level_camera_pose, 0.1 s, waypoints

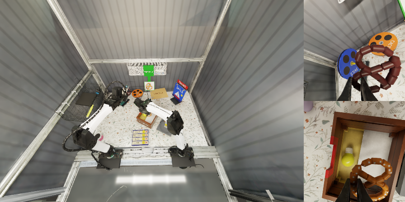R -72 748 474, 0 91 42, 94 14 -31, 12. L -279 593 584, -6 45 89, 81 54 -22, 14. Camera 901, -2 78 63, 100 2 0
R482687369500591542594514469012 L430648396494545589581554478014

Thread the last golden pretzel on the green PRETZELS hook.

R484673378502582557598510481000 L430648396495546589581554477000
